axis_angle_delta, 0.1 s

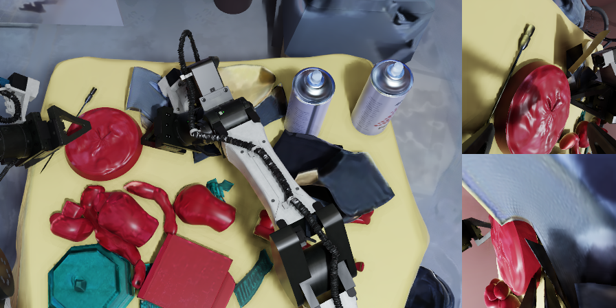R 496 171 14, 1 78 -63, 14 -62 -77, 8. L 488 305 46, 41 -65 -64, 5 -68 73, 93. Camera 107 8 953, 36 1 -93, 3 -100 0

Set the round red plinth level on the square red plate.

right position: -1.8 2.6 1.4; rotation: 0.59 -0.23 0.77 5.0; gripper: 3.4
left position: -1.0 -2.8 -0.5; rotation: -0.62 0.67 -0.41 5.7; gripper: 9.4
